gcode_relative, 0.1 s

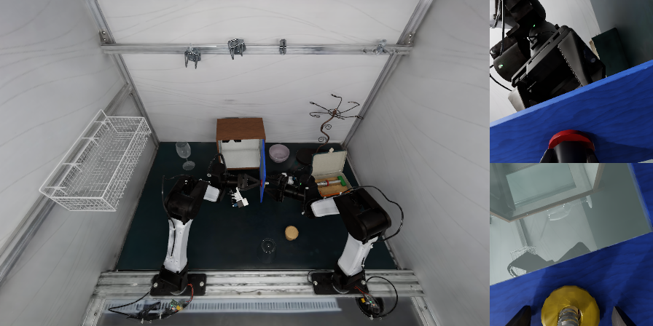R 371 -44 135, 43 89 -13, -32 2 -95, 63. L 376 -4 136, -5 -100 0, 43 -2 -90, 24. Camera -130 65 883, 64 -1 -77, -1 -100 1

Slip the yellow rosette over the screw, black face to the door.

T1 G91 G1 X-1.9 Y-16.5 Z-6.6 A-2.0 B1.0 C-0.7 S63.7
T2 G91 G1 X-0.4 Y-0.4 Z-0.1 A0.4 B5.5 C0.1 S0.1
